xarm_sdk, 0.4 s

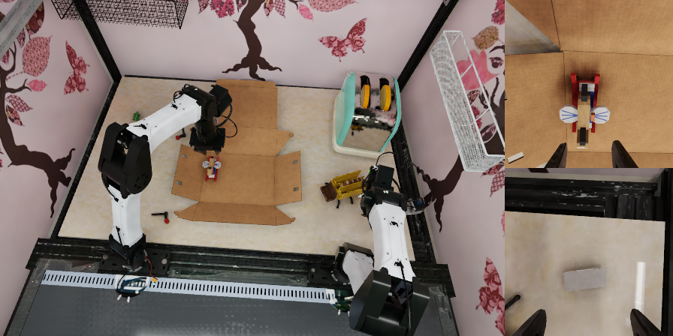R 144 -423 81, 12 -51 -85, -98 -19 -3, 67. L 334 113 103, 1 -3 -100, 1 -100 3, 36. Camera -184 -35 915, 50 1 -87, 6 -100 2
right.set_servo_cartesian([143.7, -423.1, 81.0, -178.1, -31.8, -79.9])
right.set_gripper_position(629)
left.set_servo_cartesian([333.8, 113.2, 103.5, 178.5, -0.7, 0.5])
left.set_gripper_position(340)

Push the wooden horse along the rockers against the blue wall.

right.set_servo_cartesian([147.2, -424.1, 60.4, -178.8, -30.0, -78.0])
right.set_gripper_position(633)
left.set_servo_cartesian([325.5, 116.8, 98.0, 179.8, 1.2, 0.5])
left.set_gripper_position(345)
